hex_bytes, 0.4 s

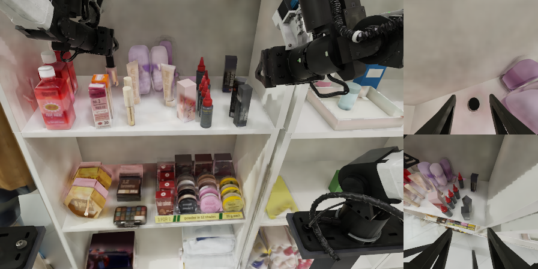R 159 242 537, -25 56 79, 95 0 31, 60. L -251 294 780, 21 46 86, 97 -2 -23, 57. Camera 420, 3 61 79, 100 -5 0

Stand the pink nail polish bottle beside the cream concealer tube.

8008008008008008005C176D7E88337FB7947FA685
